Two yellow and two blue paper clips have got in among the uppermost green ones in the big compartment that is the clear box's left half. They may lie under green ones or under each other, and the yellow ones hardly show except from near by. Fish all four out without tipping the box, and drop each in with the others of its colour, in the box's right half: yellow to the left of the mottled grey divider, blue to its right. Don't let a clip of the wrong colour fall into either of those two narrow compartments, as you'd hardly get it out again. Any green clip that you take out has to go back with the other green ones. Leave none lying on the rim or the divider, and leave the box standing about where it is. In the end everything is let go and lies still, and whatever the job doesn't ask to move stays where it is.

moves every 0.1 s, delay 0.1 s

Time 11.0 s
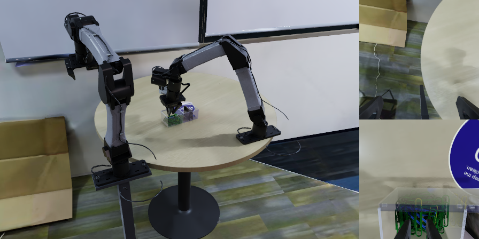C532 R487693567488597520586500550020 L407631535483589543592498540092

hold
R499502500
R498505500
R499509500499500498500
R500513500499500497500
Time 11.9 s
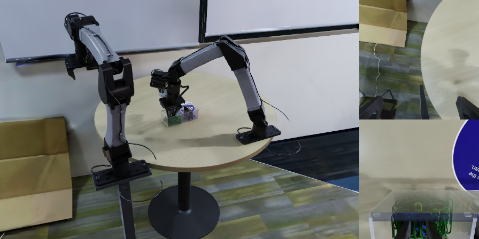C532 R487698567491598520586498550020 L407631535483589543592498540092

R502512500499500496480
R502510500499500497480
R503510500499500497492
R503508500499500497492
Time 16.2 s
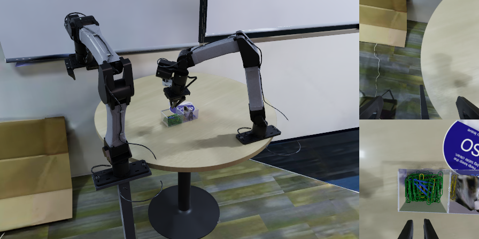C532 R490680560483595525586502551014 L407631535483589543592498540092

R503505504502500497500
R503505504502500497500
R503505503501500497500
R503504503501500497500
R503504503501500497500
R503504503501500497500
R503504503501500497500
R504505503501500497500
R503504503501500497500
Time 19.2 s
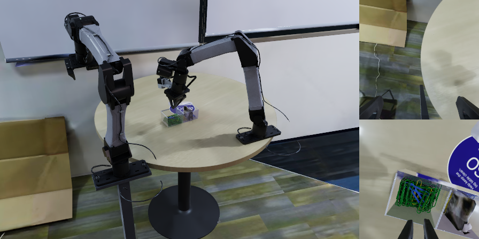C532 R490683565482597518563497578014 L407631535483589543592498540092

R489506501497471503500
R489505501497471504500
R489505501497471504500
R488506501497472505500
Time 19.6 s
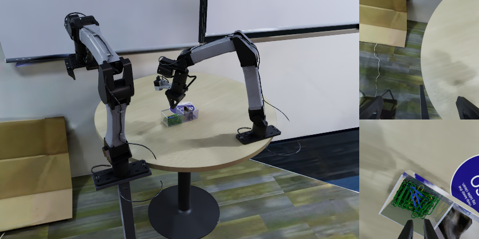C532 R489685567479597513542497591014 L407631535483589543592498540092

R489511500497476504500
R490514499498480503500
R491511498497486503500
R491511496498490503500
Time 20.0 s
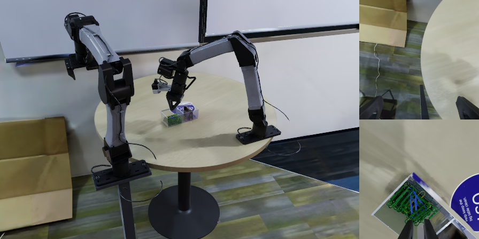C532 R488688568478597509524497597014 L407631535483589543592498540092

R492509496499493503500
R492510496499495502500
R493510495500495501500
R493509496500496501500
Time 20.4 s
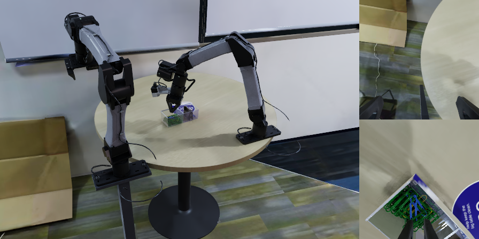C532 R488691568478597508521496598014 L407631535483589543592498540092

R493508496500496502500
R493508496500496502500
R493506496499499502500
R493504497498502503500
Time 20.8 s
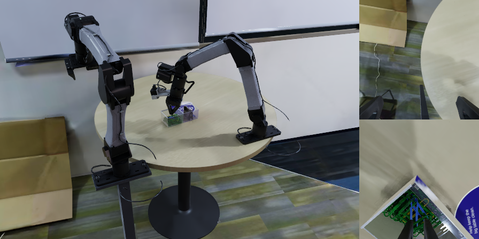C532 R487693567479597508520496598014 L407631535483589543592498540092

R493501497498502503500
R494500497499501504500
R494500497499501503500
R494500497499500503500
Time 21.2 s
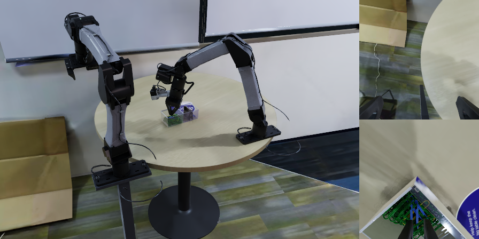C532 R487694567479597508521496598014 L407631535483589543592498540092

R494499497499500503500
R494499497499500503500
R494499497499500503500
R494499497499500503500
R494499497499500503500
R494499497499500503500
R495499497
R497500498
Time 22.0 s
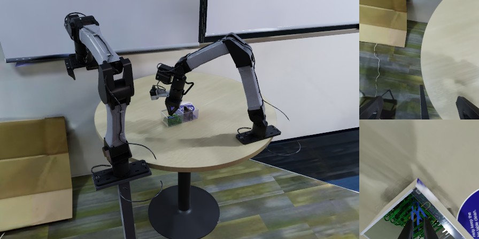C532 R486694567478597508521496598014 L407631535483589543592498540092

R498500498
hold
hold
hold
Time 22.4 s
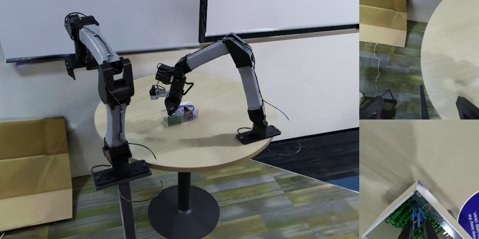C532 R486694567477597509521496598014 L407631535483589543592498540092

R500503497498499499500
R501507496
R502511495498499497500
R502515495498499496500
R503517496497499495500
R503516497498500495500
R503514498498500496500
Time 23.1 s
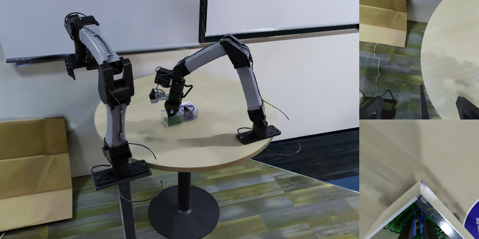C532 R487698566481598507520497598014 L407631535483589543592498540092

R503513498498500496500
R503512498498500497485
R503511498498500497485
R503510497497500497492
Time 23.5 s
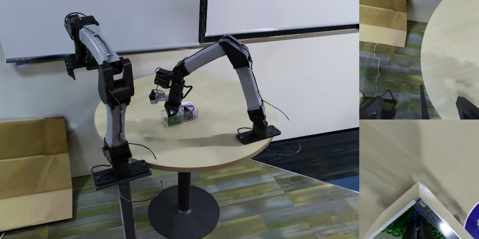C532 R486698566481598508521496598008 L407631535483589543592498540092

R503509497497500497492
R503508497497499497492
R503507497498499498492
R501497497498500501492
R499486498499500504492
R499476498500499506492
R499467498501499509492
R499457499502500511492
R499450500503500513492
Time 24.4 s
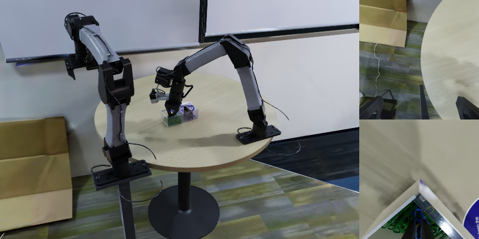C532 R487695566478597509521496598008 L407631535483589543592498540092

R505455499502503510492
R513464496500507505492
R511469497499513503492
R506469497499518503492
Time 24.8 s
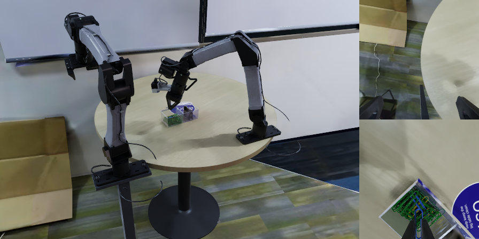C532 R487685566470595511526497597008 L407631535483589543592498540092

R505472499499522503492
R504470501500524504492
R505471503500526504492
R507472504500527504492
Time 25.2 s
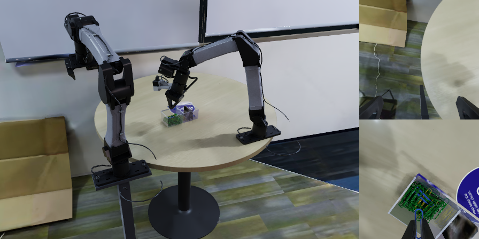C532 R488683564474595514545500589008 L407631535483589543592498540092

R507470504501526505492
R508469504502526505492
R508469504502521504492
R507469504502517504492
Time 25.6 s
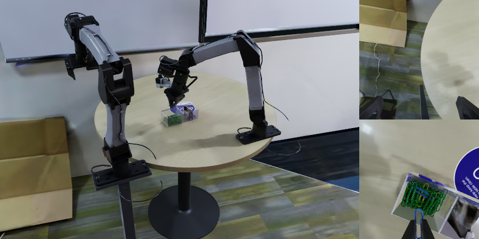C532 R488681563476595519564501577008 L407631535483589543592498540092

R505479505502511503492
R504486505503507502492
R503491504503503501492
R503494504503502500492
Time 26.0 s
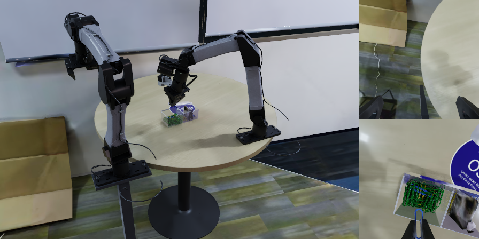C532 R489680564477595520570502571008 L407631535483589543592498540092

R504497504503501499492
R503500504503501499492
R503503504502501498492
R503506504502501498492
R502505504
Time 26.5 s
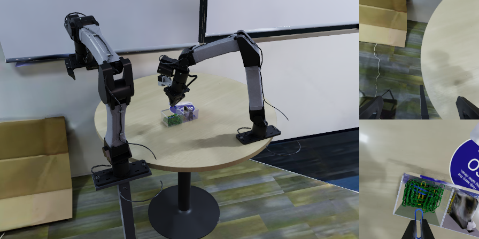C532 R489680564477595520571501571008 L407631535483589543592498540092

R502505504
R501503504
R502502504
R502501504
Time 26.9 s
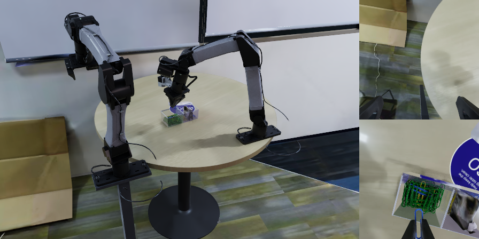C532 R489681564478595521571501571008 L407631535483589543592498540092

R502501504
R502501504
R502501504
R502501504
R502501503
R501501503
R501501502
hold
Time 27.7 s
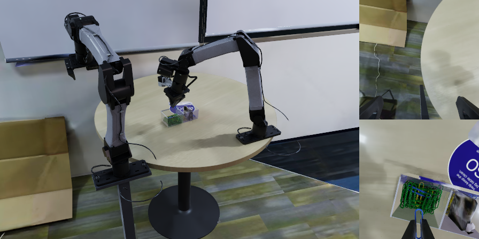C532 R489681564479595522571500570008 L407631535483589543592498540092

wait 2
R509493506500502501492
R516486511499504502492
R528489518498507501492
R535488525498510501492
R540488527499512501492
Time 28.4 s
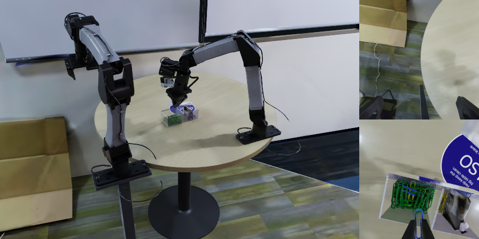C532 R495683569482596523575498566008 L407631535483589543592498540092

R540491525498512501492
R530492516499508501492
R528493516498508501492
R529495516498509501492
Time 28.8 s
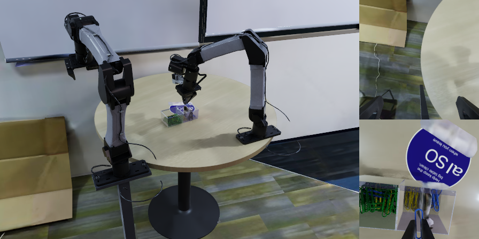C532 R505684576487596524582497558008 L407631535483589543592498540092

R528507514497509497492
R522517510495507493492
R507510506496503496492
R498505505497502498492
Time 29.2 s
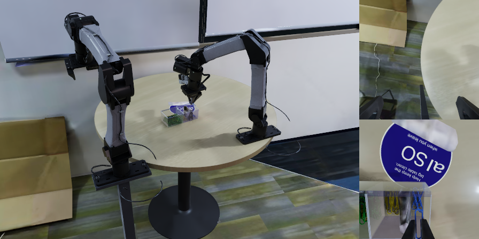C532 R512688581494597522586493551008 L407631535483589543592498540092

R496498504498501501514
R495492504499501502506
R495490504
R495491504
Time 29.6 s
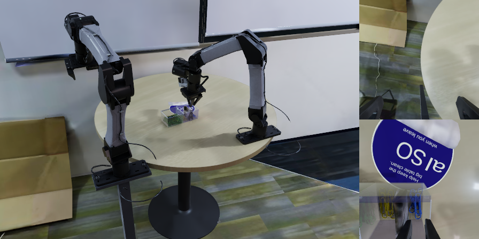C532 R511690581495598522586493551014 L407631535483589543592498540092

R497493503
R498494502
R499494502
R501483503502501505500
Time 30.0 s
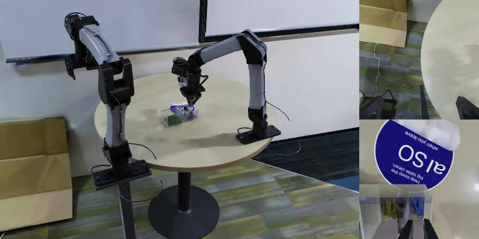C532 R511689581495597522586493551014 L407631535483589543592498540092

R503472504505501509500
R494468499503496512500
R484465493502490513500
R480481491499483508500
R478496489496478503500
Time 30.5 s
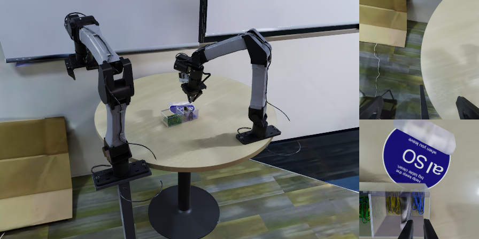C532 R510685581489597524584496554014 L407631535483589543592498540092

R476497489496474504500
R474496489497472505500
R473492488498471506500
R472490487498470507500
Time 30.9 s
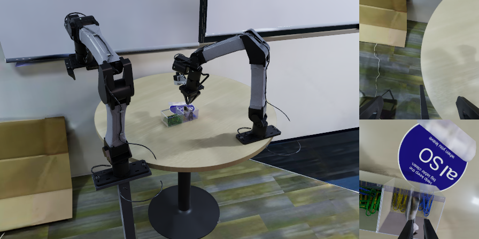C532 R507686579485597519570497571014 L407631535483589543592498540092

R471490487498469507500
R471489488499469508500
R471489488499469509500
R471488488499469509500
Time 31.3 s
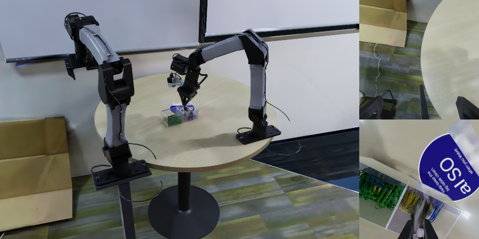C532 R502686576479597513550499587014 L407631535483589543592498540092

R470488488500469510500
R469488487500469510500
R470488487500469510500
R470487487501469511500
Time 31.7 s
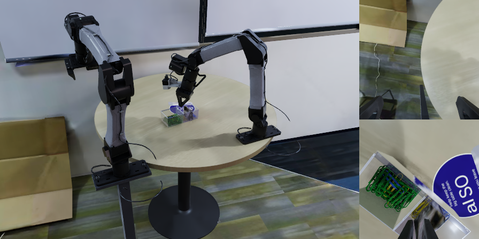C532 R497686574473596508526500597014 L407631535483589543592498540092

R470487487501469511500
R470486486501469512500
R469486486501469512500
R470486486502469512500
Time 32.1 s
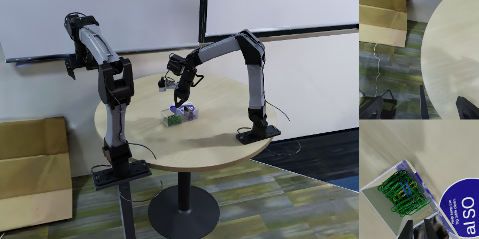C532 R492686571468595502501498600014 L407631535483589543592498540092

R470486486502469513500
R470486486502470513500
R477495486500474510500
R483502486499480507500
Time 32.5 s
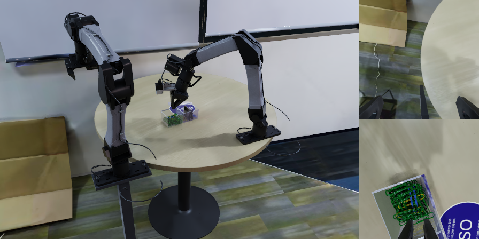C532 R488687569463593496477495597014 L407631535483589543592498540092

R488506487498484505500
R491507490499488504500
R493507493499491503500
R495507494499494502500
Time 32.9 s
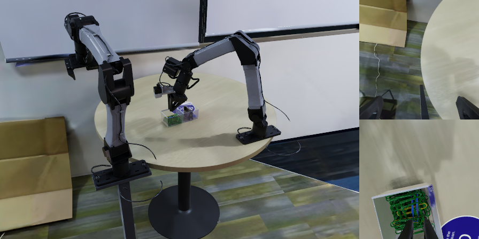C532 R486690568463593494468493595014 L407631535483589543592498540092

R495507495499495502500
R496507496500496501500
R496505497500496501500
R495505497500496501500
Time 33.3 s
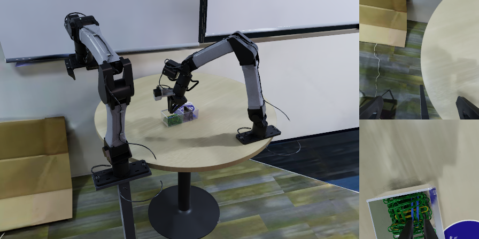C532 R486693568464593494467493594014 L407631535483589543592498540092

R495505497500495502500
R495504497499498502500
R496501496497500502500
R496500496497500502500
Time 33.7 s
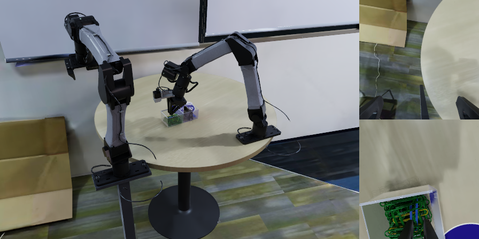C532 R486694568465593495467493594014 L407631535483589543592498540092

R497499496497500502500
R496499496498500502500
R497499496498499502500
R497499496498499502500
